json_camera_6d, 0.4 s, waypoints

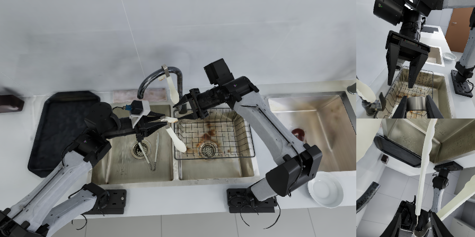R 3 -23 668, -84 33 43, 37 93 1, 42. L -52 5 623, 96 -17 23, 25 86 -43, 26. Camera 885, -1 -37 -93
{"right": {"position": [0.003, -0.023, 0.668], "rotation": [0.400, -0.171, 0.901, 0.371, 0.928, 0.011], "gripper": 0.042}, "left": {"position": [-0.052, 0.005, 0.623], "rotation": [0.130, -0.475, -0.870, 0.255, 0.864, -0.433], "gripper": 0.026}}

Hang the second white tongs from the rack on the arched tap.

{"right": {"position": [0.013, 0.007, 0.667], "rotation": [0.335, -0.523, 0.784, 0.555, 0.782, 0.285], "gripper": 0.042}, "left": {"position": [-0.100, -0.014, 0.608], "rotation": [0.253, -0.515, -0.819, 0.416, 0.822, -0.389], "gripper": 0.020}}
